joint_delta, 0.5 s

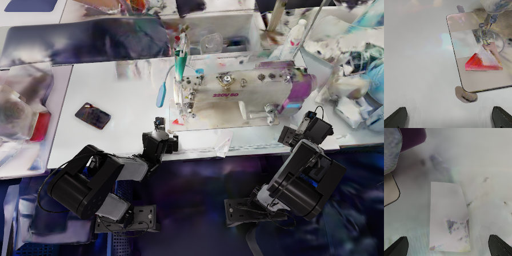R joints -43 82 30 0 -8 -12, 255 -439 38, 54 -31 -78, -48 -88 2, 84. L joints -34 89 18 33 -21 -14, 310 93 29, 81 -12 -58, -16 -99 -2, 92. Camera -85 -13 828, 46 -2 -89, -7 -100 -2

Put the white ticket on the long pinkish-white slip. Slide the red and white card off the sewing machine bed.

R497503497506491507499 L497502507512492494500
